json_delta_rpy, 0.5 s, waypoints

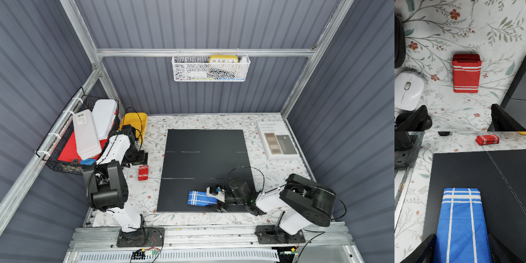R 149 3 40, 13 86 -49, 99 -14 1, 61. L 307 363 94, 0 4 -100, 12 -99 -4, 78. Camera -113 67 887, 63 -2 -78, -2 -100 1

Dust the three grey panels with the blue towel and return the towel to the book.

{"right": {"position": {"x": -12.0, "y": -65.6, "z": -4.0}, "rotation": {"roll": -2.6, "pitch": 0.5, "yaw": 0.5}, "grip": 0.61}, "left": {"position": {"x": -0.1, "y": 0.0, "z": -0.1}, "grip": 0.88}}
